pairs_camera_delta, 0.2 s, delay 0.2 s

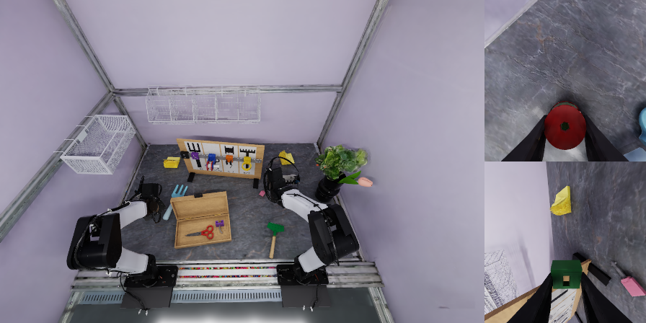R 153 60 929, 7 -29 95, -1 96 29, 38. L -443 241 930, -35 28 89, 70 -55 45, 47. Camera 886, -1 -63 -77

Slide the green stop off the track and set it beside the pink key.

R: position x=+6 y=+38 z=+7 rotation rx=-22.4 ry=-1.9 rz=+0.6 grip=-3 | L: rotation rx=+0.1 ry=+0.0 rz=+0.0 grip=-7
